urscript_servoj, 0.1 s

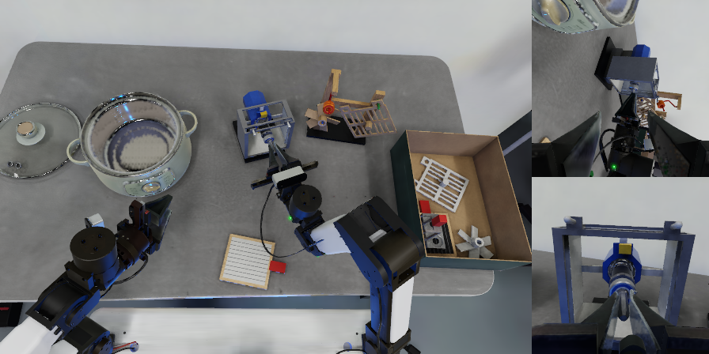R joints 33 118 41 80 12 -2, 442 -69 108, 94 34 1, 34 -94 0, 9. L joints -29 39 25 -6 0 -89, 258 154 184, 81 -46 -37, 32 -18 93, 42. Camera 15 -4 852, 42 -6 -90, -1 -100 6
servoj([0.5765, 2.0619, 0.7175, 1.3893, 0.2012, -0.0267]) # right
rq_move(229) # right
servoj([-0.5064, 0.6795, 0.4363, -0.1016, 0.0060, -1.5598]) # left
rq_move(131) # left

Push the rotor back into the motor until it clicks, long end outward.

servoj([0.5705, 2.0786, 0.7502, 1.3748, 0.1917, -0.0245]) # right
rq_move(255) # right
rq_move(127) # left
